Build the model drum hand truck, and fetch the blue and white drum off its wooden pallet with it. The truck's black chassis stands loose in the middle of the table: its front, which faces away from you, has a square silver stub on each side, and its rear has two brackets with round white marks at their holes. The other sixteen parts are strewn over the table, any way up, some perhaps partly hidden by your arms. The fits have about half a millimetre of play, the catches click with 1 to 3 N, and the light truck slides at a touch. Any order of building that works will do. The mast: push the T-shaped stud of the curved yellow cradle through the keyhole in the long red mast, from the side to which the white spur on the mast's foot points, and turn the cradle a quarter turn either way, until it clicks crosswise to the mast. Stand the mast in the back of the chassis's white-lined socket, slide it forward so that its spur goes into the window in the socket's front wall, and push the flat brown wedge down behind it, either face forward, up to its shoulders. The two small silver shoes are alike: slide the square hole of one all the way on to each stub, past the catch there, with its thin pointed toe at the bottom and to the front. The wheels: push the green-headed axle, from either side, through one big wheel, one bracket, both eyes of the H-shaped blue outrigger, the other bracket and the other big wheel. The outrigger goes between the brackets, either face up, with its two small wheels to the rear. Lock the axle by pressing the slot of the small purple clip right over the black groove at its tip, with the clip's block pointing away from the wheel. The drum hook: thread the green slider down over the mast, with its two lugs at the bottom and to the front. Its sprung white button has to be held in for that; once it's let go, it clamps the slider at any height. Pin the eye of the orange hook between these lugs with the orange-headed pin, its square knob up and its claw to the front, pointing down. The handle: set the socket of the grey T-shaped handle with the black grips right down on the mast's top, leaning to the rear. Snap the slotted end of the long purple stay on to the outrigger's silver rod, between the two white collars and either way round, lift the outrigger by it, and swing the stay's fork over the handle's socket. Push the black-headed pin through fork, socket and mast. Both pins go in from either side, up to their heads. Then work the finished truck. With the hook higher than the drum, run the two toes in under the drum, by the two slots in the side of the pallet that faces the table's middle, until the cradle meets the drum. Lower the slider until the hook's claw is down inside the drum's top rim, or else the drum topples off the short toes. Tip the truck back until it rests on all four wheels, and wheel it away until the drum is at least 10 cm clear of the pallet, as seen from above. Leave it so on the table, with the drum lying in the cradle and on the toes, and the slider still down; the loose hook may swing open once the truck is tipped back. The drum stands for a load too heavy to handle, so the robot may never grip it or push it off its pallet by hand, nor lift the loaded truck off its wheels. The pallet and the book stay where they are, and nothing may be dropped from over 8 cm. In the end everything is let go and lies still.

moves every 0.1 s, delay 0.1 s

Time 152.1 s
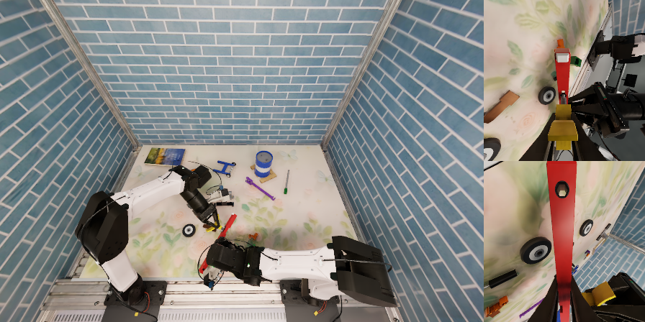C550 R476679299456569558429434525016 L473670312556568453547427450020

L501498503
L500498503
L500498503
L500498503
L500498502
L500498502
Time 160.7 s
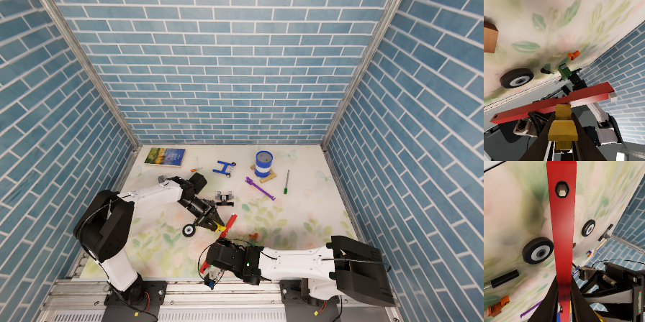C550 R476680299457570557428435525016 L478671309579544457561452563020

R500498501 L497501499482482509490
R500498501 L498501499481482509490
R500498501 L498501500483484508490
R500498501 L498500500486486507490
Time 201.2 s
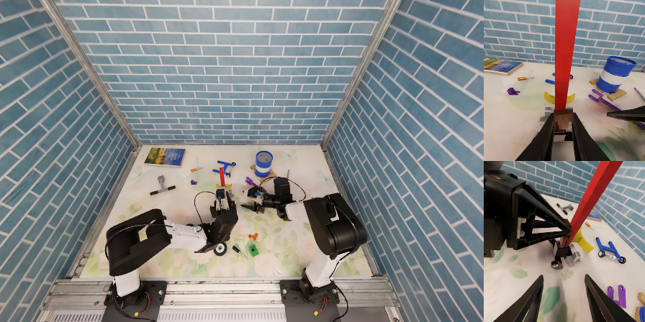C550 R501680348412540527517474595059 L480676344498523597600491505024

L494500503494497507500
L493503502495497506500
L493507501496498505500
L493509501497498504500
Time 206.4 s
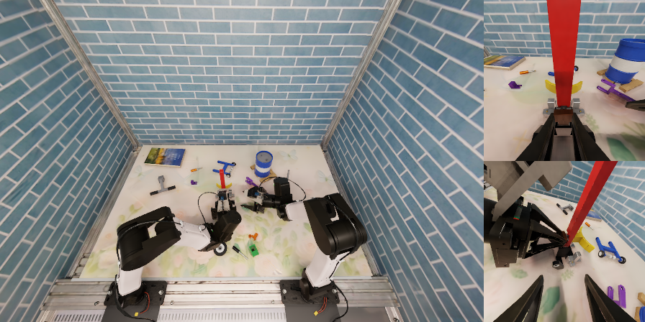C550 R501680348412540527517474595059 L479685345493527596600497508024

L499510497
L499509497
L499508497
L499508497
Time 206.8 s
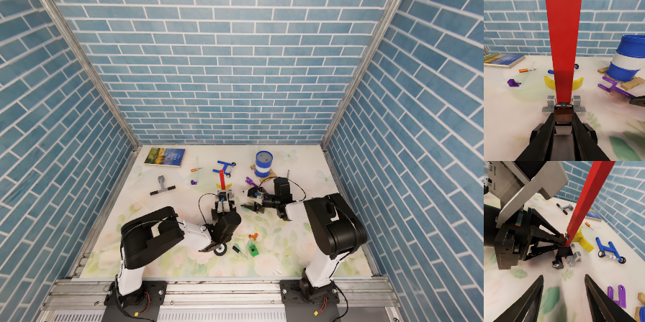C550 R501680348412540527517474595059 L479687345494527596600497508024

L499507497
L499506497
L499504498
L500502498
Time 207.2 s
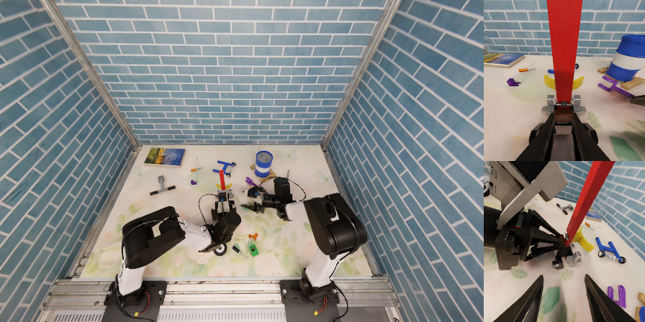C550 R501680348412540527517474595059 L479687345494526596600497508024

L500501498499501501500
L500500499500501500500
hold
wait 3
L501500498500501500514
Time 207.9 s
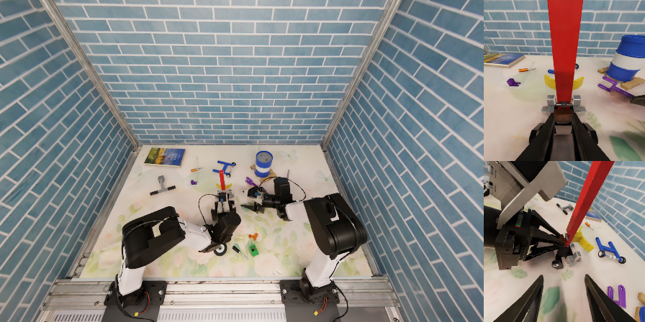C550 R501680348412540527517474595059 L478687345494526596600496507024

R500500499 L502499498
L503499498
L503498499500501500495
L503498499
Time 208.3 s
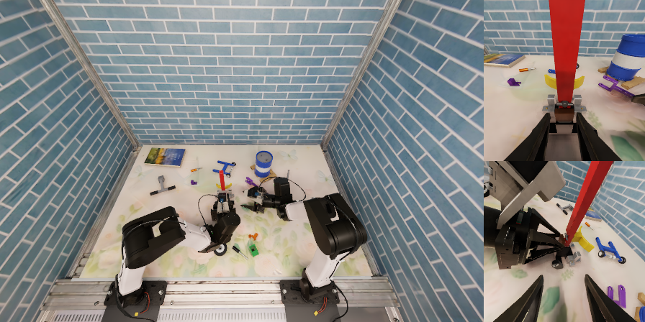C550 R501680348412540527517474595059 L478687345494526596600497507034

L502498499
L503498496
L502497494
L502495487
R500501498 L501493479
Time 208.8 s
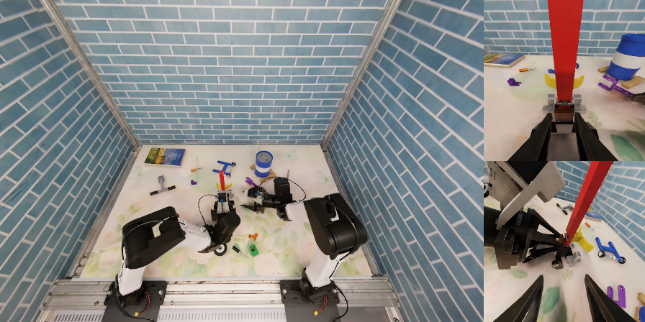C550 R501680348412540527517474595059 L479688343495527596600499506032

R502501493497503497500 L499490477
R504501488494506496500 L495487480
R509502481490512493500 L489488489501497498500
R511506476485516491500 L484492496501497498500
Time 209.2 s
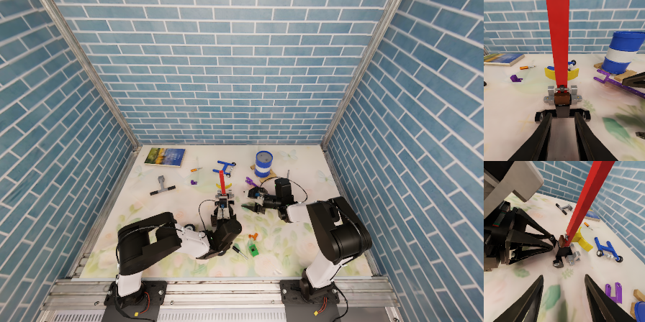C550 R503678344415543531522474594059 L478687337496527596600499505032

R514510472481519489500 L483494499500497498500
R516512472479521488500 L484493501501498498500
R519515472478523487500 L486491503501498497500
R520518471476524487500 L486490504502498496500
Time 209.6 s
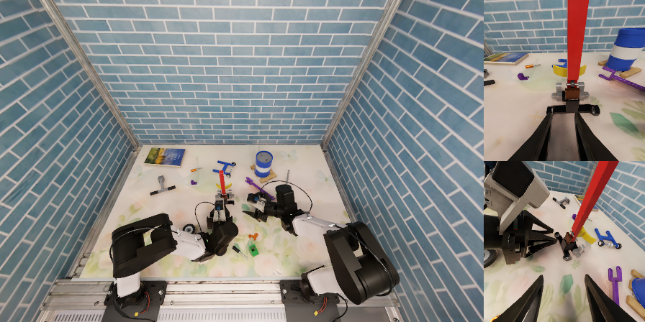C550 R506675335425553538535483592059 L473687336494528596600501506032

R522521470475525486500 L487490504501499496500
R523522470475525486500 L488491503501500496500
R525522468475526485500 L489491503501500496500
R526522467475526485500 L490491503501500496500
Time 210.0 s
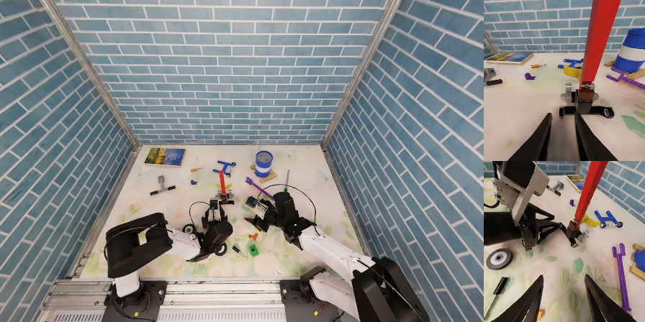C550 R509675327436565542549492587059 L469687336493528596600500507032

R527522467476526484500 L490491503501501496500
R528519469477527484500 L490491503502501496500
R528513470478527484500 L490491503502501497500
R527507472480527485500 L491491502502501497500
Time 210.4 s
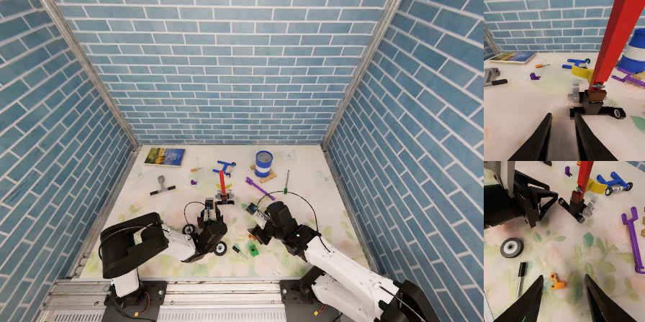C550 R514679316453580537564502577059 L464687336493528596600501508032

R527504472481527485500 L490490502502501496500
R528505471482527485500 L490490502502501496500
R529505471482527484500 L490490503502501496500
R529504470483527484500 L491491502501501496500
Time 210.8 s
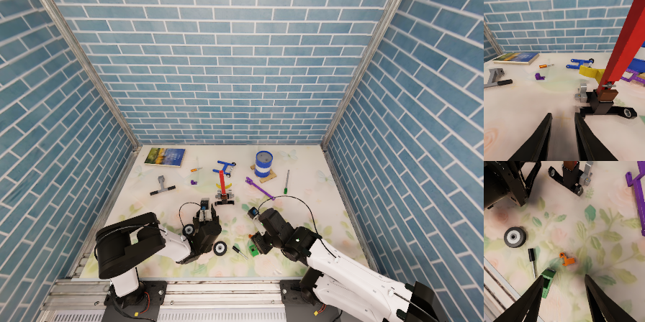C550 R519680306469590530578506562059 L460687336493528596600501508032

R523503473484526485500 L491490502502501496500
R517503474485524485500 L491491501502501496500
R506504483490519487495 L492491502502501496500
R499502490494515490495 L494492502502501496500
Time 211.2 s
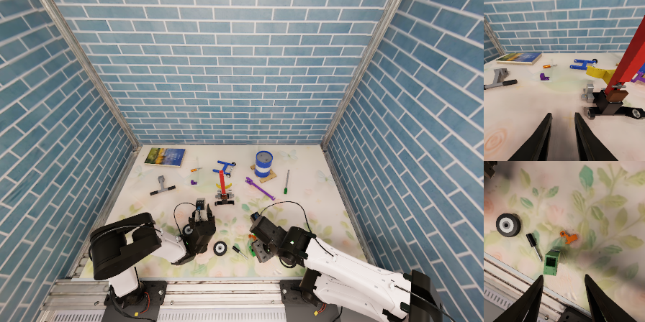C550 R521680297484597519588506547058 L456687335493528596600501508032

R495501497498511493500 L497491502502501496500
R494500500500509495500 L499491502502501496500
R495499502501507495500 L499491502501501497500
R495499503501505496500 L499492503501501497500
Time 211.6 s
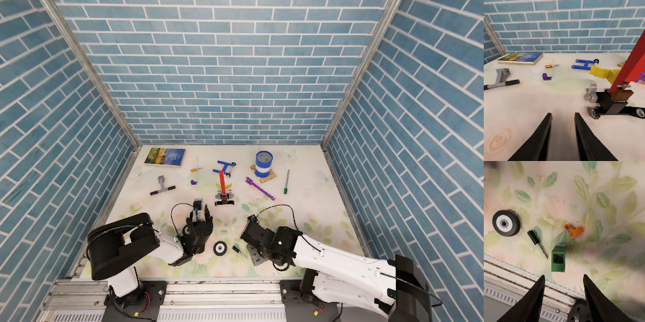C550 R517681295488598516592504540055 L455686335493527596600500507032

R495498505502504496500 L499493502501501497500
R495498505502503496500 L499495502
R494498505503503496500 L499494502
R494499505503502497500 L500493502501500497500
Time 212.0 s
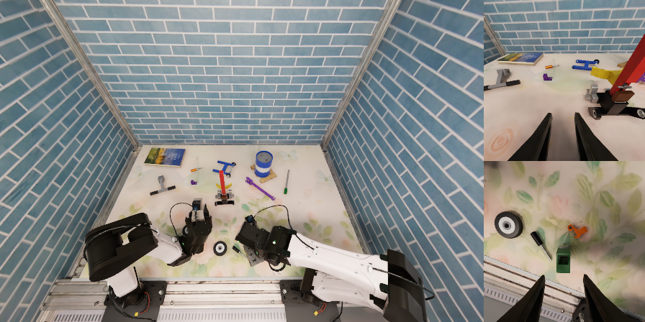C550 R516681294489598516592504539055 L454686335493528596600500507032

R497499506503502497500 L500493502502500497500
R499498506503502497500 L501493502501500497500
R500498506503502497500 L501494502501500497500
R501498506503502497500 L500495502
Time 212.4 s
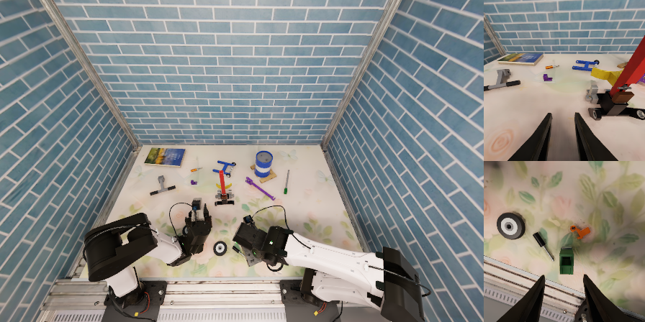C550 R514681294489598516592504538055 L454685335494527596600498507032

R501498506503502497500 L500497501
R501498506503502497500
R501498505502501497500
R502499503502501497500
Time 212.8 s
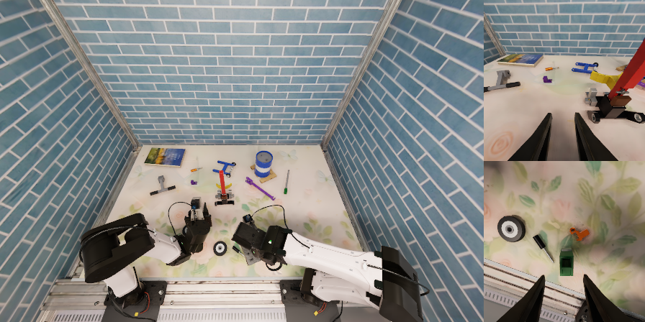C550 R514681296490598518593502537055 L454684336494526596600497507032

R503500501
R503501499
R503501499
R502501499
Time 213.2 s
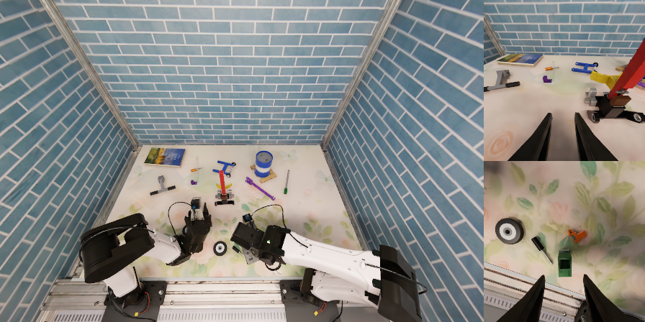C550 R515681296492598519593500537055 L454685336494527596600497507032

hold
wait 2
R500505500
R500510501
R499517502499499500500
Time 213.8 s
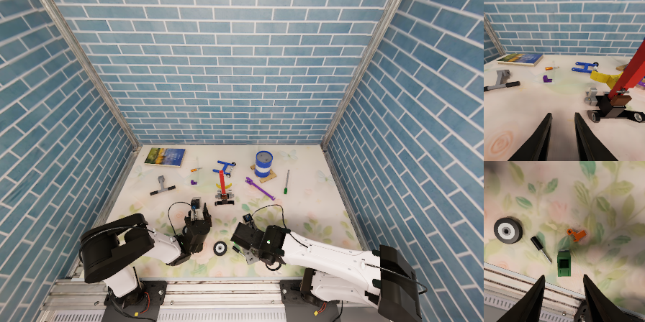C550 R514681296492598519593500537055 L454685336494527596600497507032

R500522503
R499522503
R498514502
R497512502
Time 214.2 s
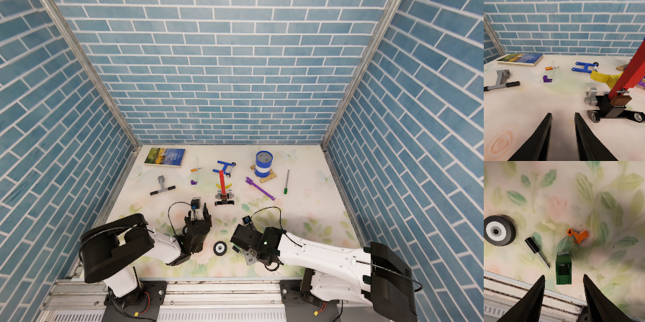C550 R514686296493598519593499537055 L454685336494527596600497507032

R498512502
R500514501
R501515501
R500511501
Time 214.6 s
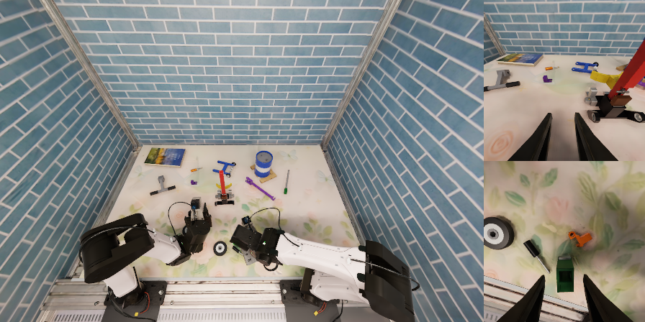C550 R514688297493598519593499537055 L454685336494527596600497507032

R500511501
R500511501
R501511500
R501509499
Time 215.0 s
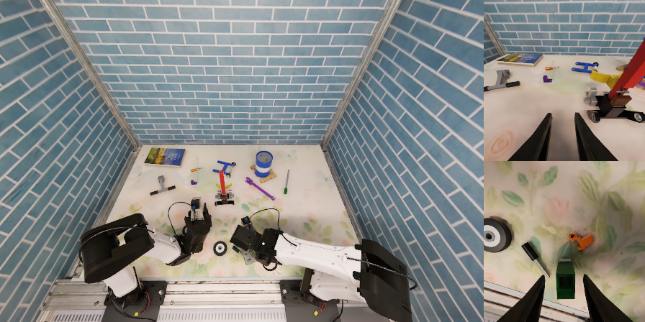C550 R514690297493598519593499537055 L454685336494527596600497507032

R501506499
R501506499
R502506499
R502506498
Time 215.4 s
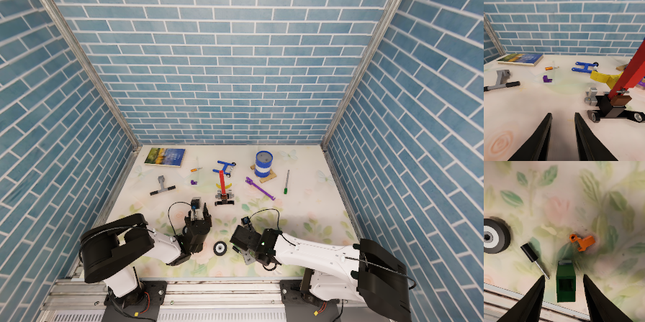C550 R513691298492598520593500537055 L454685336494527596600497507032

R502505498
R500503498
hold
hold
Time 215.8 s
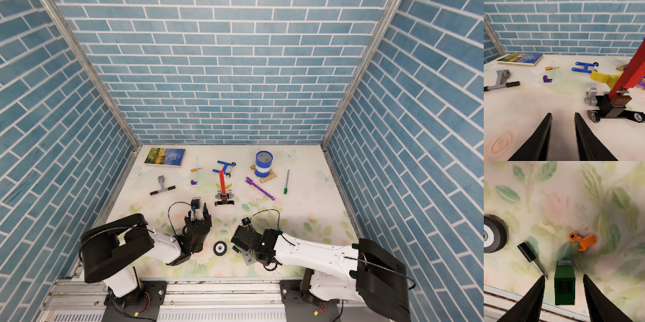C550 R514692297492598518592500538055 L454685336494527596600497507032

hold
R501500500500500500460
R501500500500500500460
R501500500500500500465
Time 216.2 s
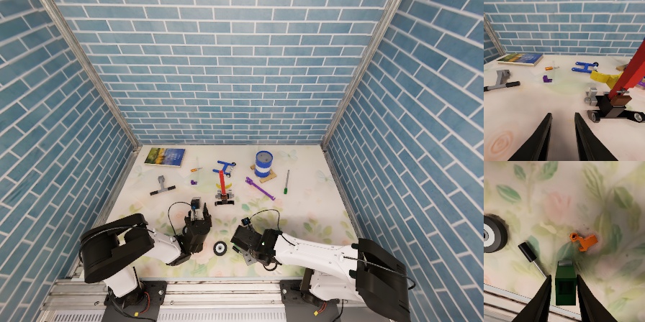C550 R514692297492598518592501538024 L454685336494527596600497507032

R501500500500500500477
R501499500500501500477
R501500500500501500477
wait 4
R501496501 L501498500499501498500
R501492501 L502495500498502496500
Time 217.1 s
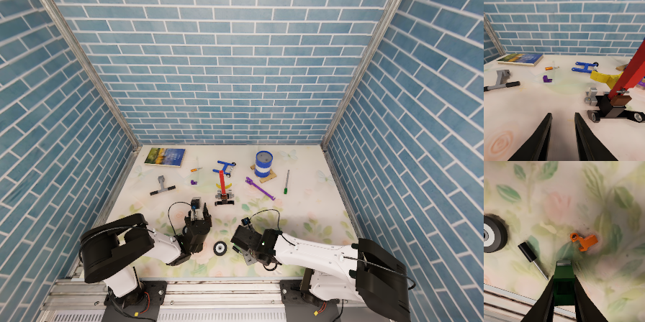C550 R514692297492598518592501538024 L454685336494527596600497507032

R498484503502499501490 L505490500495504491500
R493477505504498502490 L506488500492506488500
R482472513508497506490 L508487500489508485500
R475471521512496508490 L510488499486510484500
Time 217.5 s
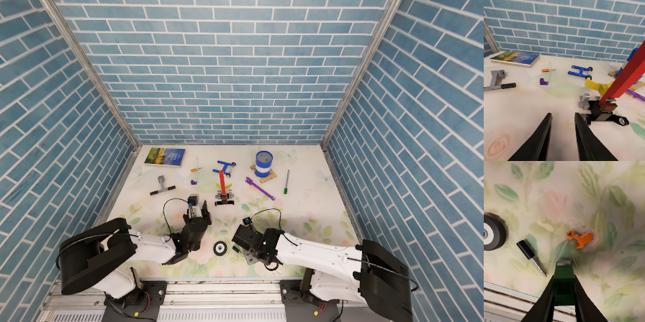C550 R513688298491598520592501538024 L456676336504530595598481502032

R470474527516494510490 L511492497484512484505
R466475531520494511490 L512494496482512484505
R462472534522494513490 L513496495481513483500
R460469536523494513490 L514495494481513483500
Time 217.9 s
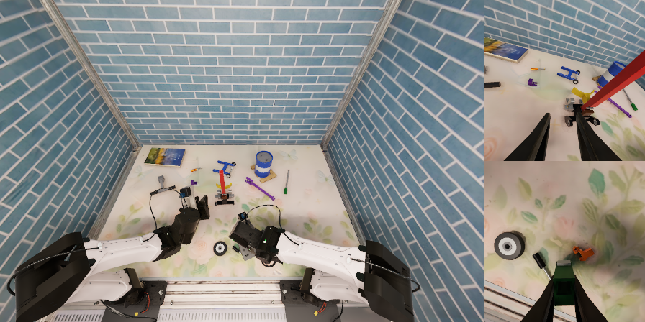C550 R508685304484594530591502542024 L458669337518537591593464496036

R460467536524495513490 L514494493482513483500
R461465536524495513490 L515492493482514482500
R462462535524496513490 L516490493482514481500
R462460534524497514490 L516488493483514481500
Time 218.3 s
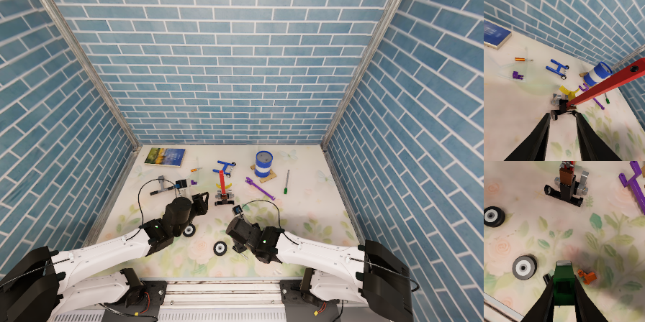C550 R499678313472583548588503547024 L460662337537544582583444493036

R464457533525498514490 L517485492483514480500
R466455532525499514490 L517484492484514480500
R469453530525500513490 L517482492484514479500
R471452529525501513490 L518480492484514479500
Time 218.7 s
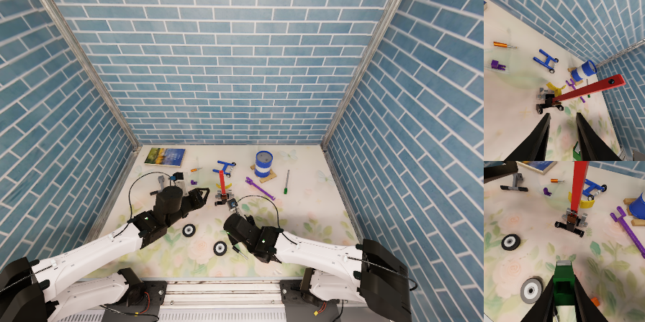C550 R492669321464569563588503548024 L463656337553546571569428495036

R474450527525502513490 L518478491484514478500
R475448525524503514490 L518476492485514478500
R478446523524504514490 L518476492485514478505
R481445521524505514490 L518476492485514478505
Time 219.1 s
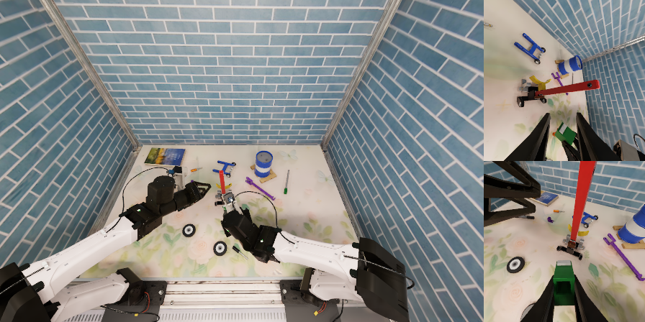C550 R488659328460552575589501546024 L466648336569541560552415498040

R485443520524506514490 L518476492485514478500
R488442518523506515490 L517478493485514478500
R491442516522507515490 L517477493485514478500
R494443514522508515490 L517474494486514477500
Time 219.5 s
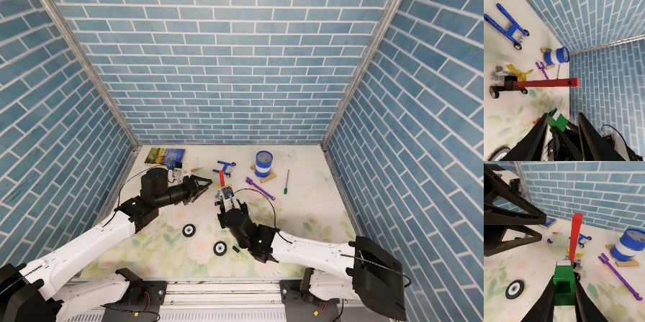C550 R486647333460533586591502542024 L469642335582533547534406507041

R498444512521510515490 L517469496487514476500
R502444510521510516490 L516467497488514476500
R505446507519510516490 L515467497489514477500
R507449505518510515490 L514467496490513478500
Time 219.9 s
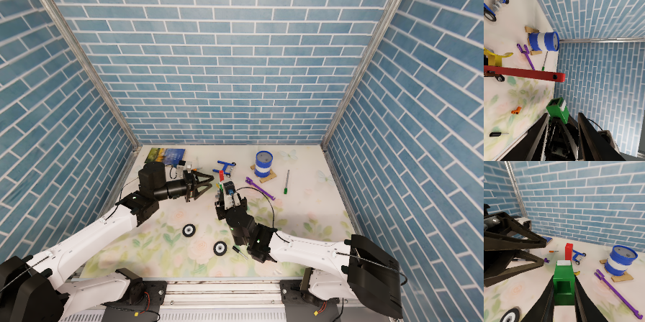C550 R487637336465515592594505535025 L472636335590522537517403517041

R506458502514509513490 L511472497493511482500
R504467501511507511490 L509476497495509486500
R501476499508504508490 L506483499498506490500
R499481498505502506490 L504487500500505494500
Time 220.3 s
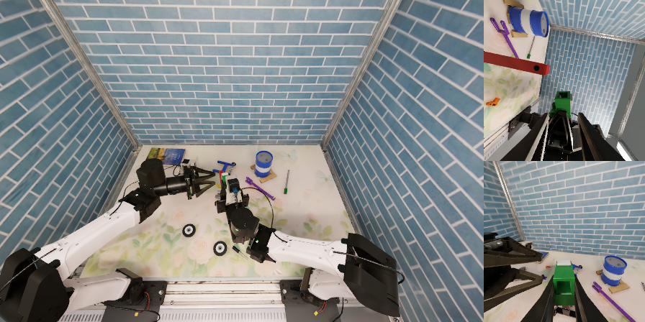C550 R489629337472503596596509528025 L474631334595511529504403524041

R497485497504500505490 L502492501501503496500
R496487497503499504490 L502495502501503498500
R496488497503499504490 L501496503501502498500
R496488497503499504490 L501497503
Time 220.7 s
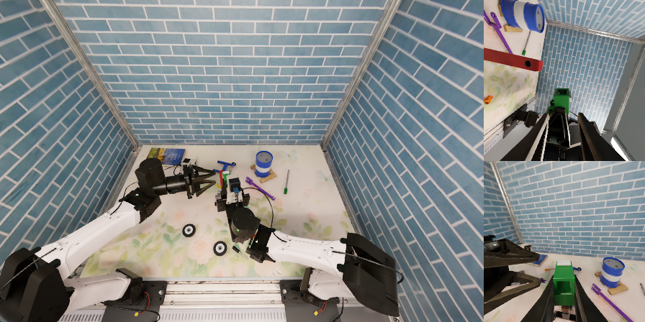C550 R490629337473502596596509527025 L474629334596509528502403524041

R496489497503499504490 L501497502
R497492498502499503490 L501497501
R498494500 L501497500
R498497500
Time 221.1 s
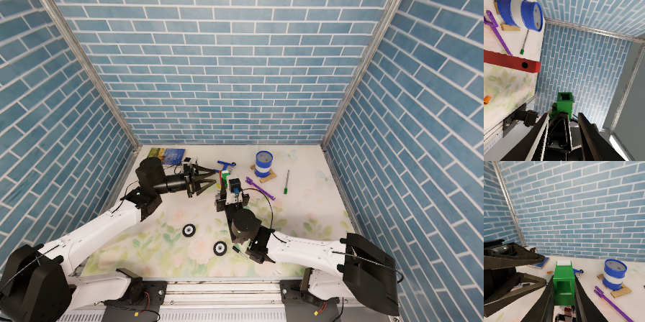C550 R489626336472499596595512528025 L475628334596507526501403523041

R498498501
R498498500
hold
hold
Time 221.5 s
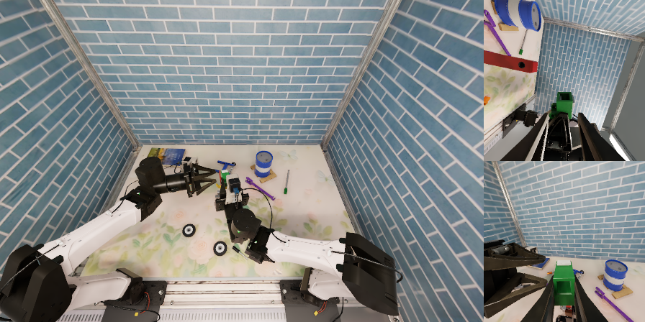C550 R489626336472499596595512528025 L475628334596507526501403523041

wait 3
L504501500
L508500501501500501500
L513499502
L515498503
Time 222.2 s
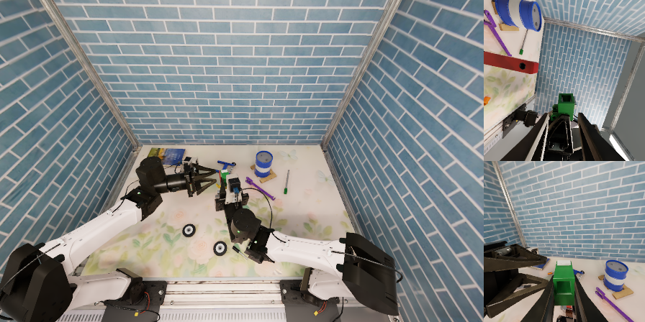C550 R488626336472499596595512528025 L476628335596507526501403523041

L514499502
L512500503
L511500504
L511499504
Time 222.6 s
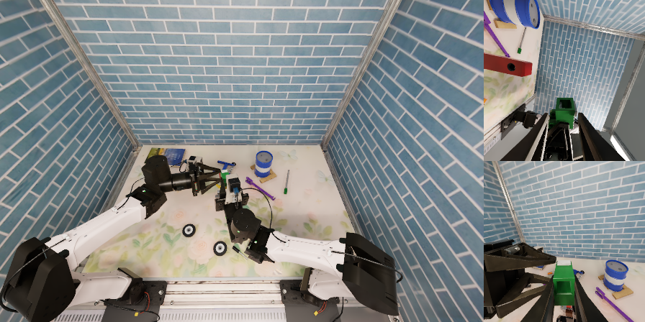C550 R488626336472499596595512528025 L480629336596508525502403523041

L510499503
L509498502
L508498502
L506498501
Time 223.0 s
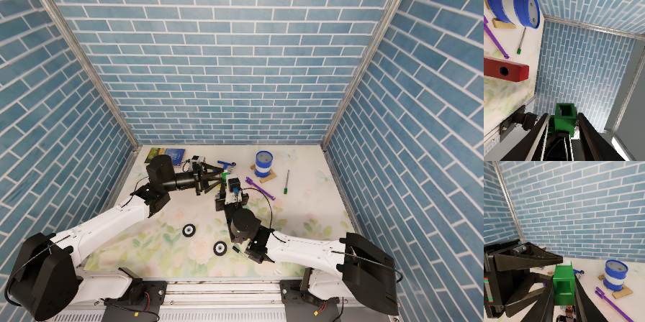C550 R488626336472499596595512528025 L482629336596508525503403523041

L505498501
L504498501
L503498500
L503498500
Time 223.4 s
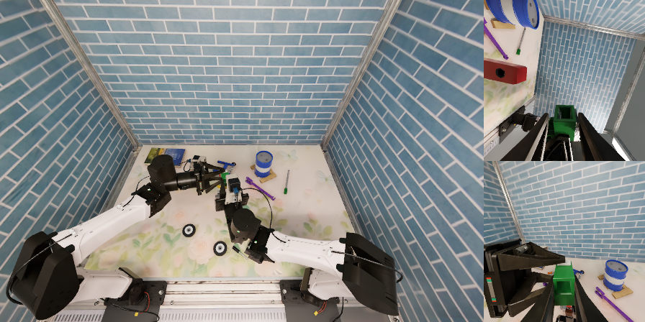C550 R488626336472499596595512528025 L482629337596508526502403523041

L503498500
L503498500
L501498500
hold
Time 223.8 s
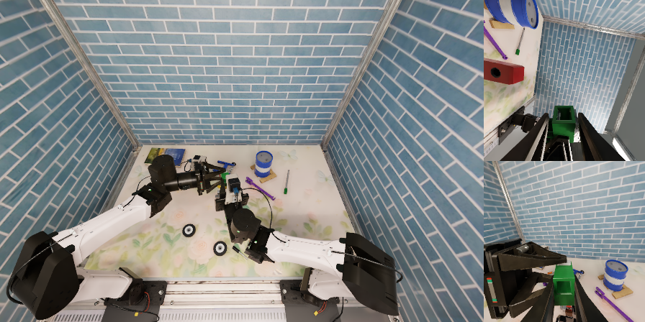C550 R488626336472499596595512528025 L483629337596508526502402522041

hold
L500500500500500500460
L500500500500500500460
L500500500500500500475
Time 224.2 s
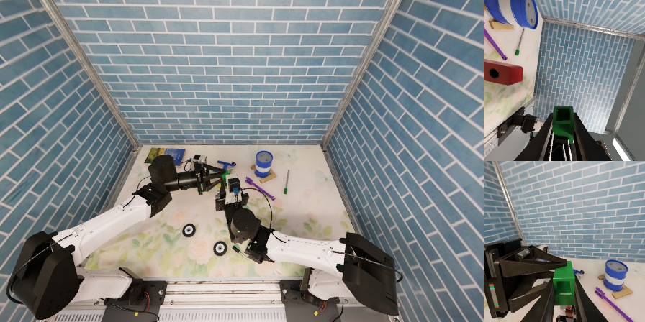C550 R488626336472499596595512528025 L483628337596508526502402522025

L500500500500500500475
L500500500500500500475
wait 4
R501500500500500500514
hold
R501500500500500500511
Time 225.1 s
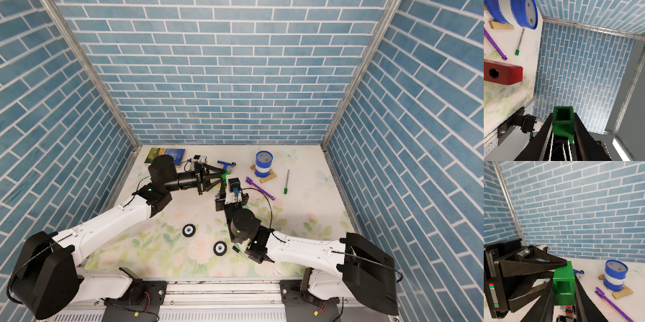C550 R488626336472499596595512528037 L483628337596508527502402522025

hold
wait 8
R501501498
R502500495
R504497488 L499500500501500500490
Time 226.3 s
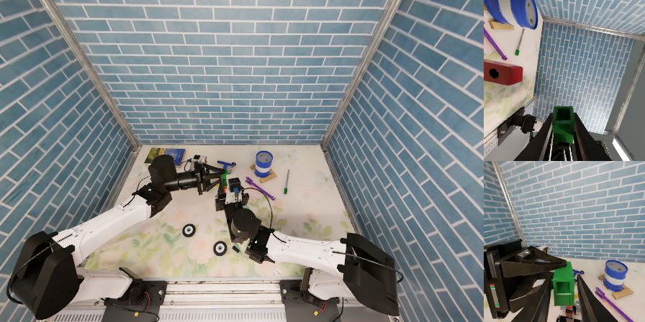C550 R489625336472498596595513528037 L483628337596508527502402522025

R505495481 L499499501
R506497479 L499498502506501501490
R507501482499501497500 L499496504510501502490
R505506490498502496500 L499492506517503503490
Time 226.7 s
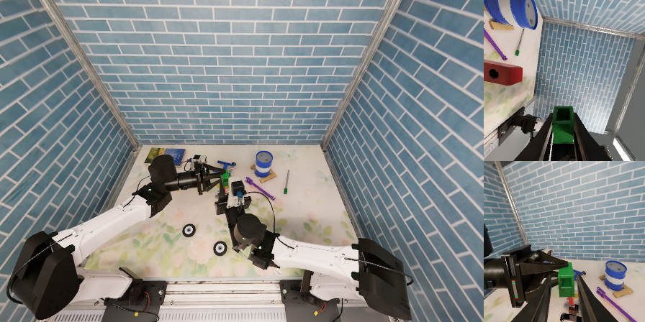C550 R490620330471496596594516530037 L483628337596508526503402520025

R503510495498502495500 L499489507522504504490
R500511499498501495500 L499488506526505505490
R499510499498500496500 L497489506527506505490
R493511503495499497506 L496491506528506505490
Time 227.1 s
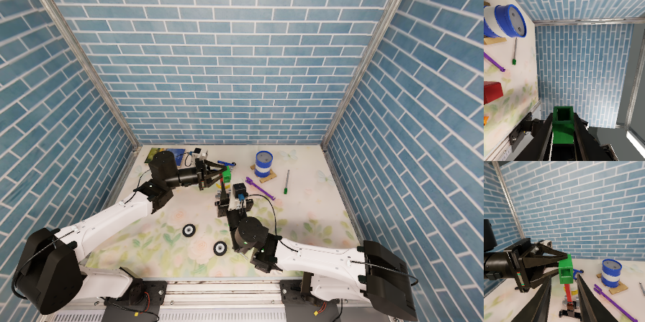C550 R491621329472498596595514527038 L484625340597506524507400495025

R488512506492499498506 L496492506528506505490
R479512511486499499508 L496492505528506505490
R472513515481498501500 L496490505529506505490
R472520515476499501507 L496489505530506505490
